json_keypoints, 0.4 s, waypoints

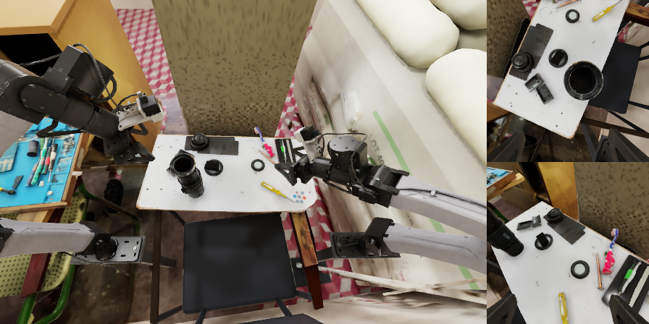R 228 -151 186, 56 68 -48, 68 -70 -20, 92. L 210 228 295, 16 -44 -89, -93 -37 2, 84. Camera -88 -1 727, 49 -2 -87, -2 -100 2
{"right": {"points": [161.4, -232.8, 243.6, 189.8, -112.3, 196.8, 266.1, -190.6, 174.6]}, "left": {"points": [190.9, 280.2, 401.1, 161.2, 208.7, 295.6, 258.0, 247.0, 293.9]}}

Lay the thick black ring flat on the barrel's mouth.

{"done": true}
